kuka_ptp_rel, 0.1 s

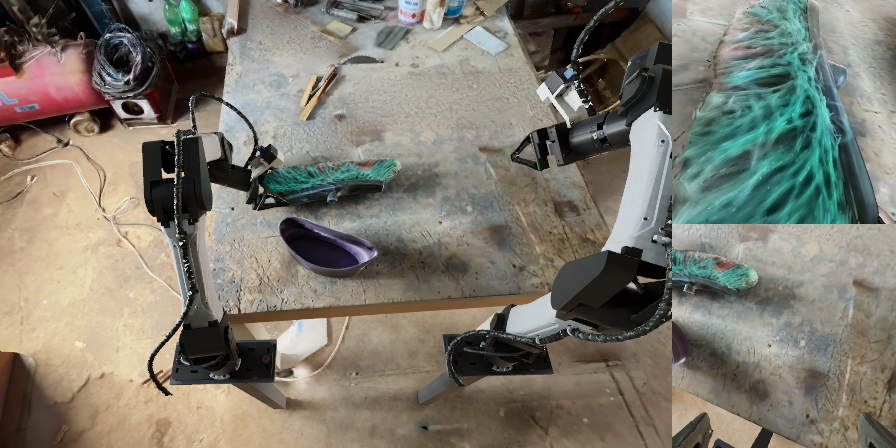R joints -23 83 100 -88 -28 -38, 286 -316 300, 45 31 -84, 37 -92 -14, 92. L joints 6 136 92 -58 60 90, 408 172 21, -2 -87 -49, -97 -9 21, 83. Camera -160 45 839, 50 0 -87, -3 -100 -1

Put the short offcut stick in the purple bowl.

R: GRIP(93.2)
L: PTP_REL {A1 0.11, A2 -1.15, A3 0.57, A4 -1.39, A5 0.81, A6 0.64}
L: GRIP(41.9)
